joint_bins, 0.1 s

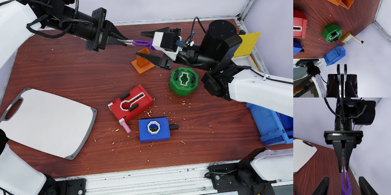R joints 26 86 47 41 -43 -31, 334 -11 280, 36 93 2, 78 -31 54, 46. L joints -20 105 105 -58 45 -89, 371 43 259, 10 -78 -61, 79 -31 53, 10. Camera 10 11 617, 44 -5 -90, -9 -100 0

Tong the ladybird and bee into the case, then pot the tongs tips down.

128 128 128 128 128 128 14 128 128 128 128 128 128 13
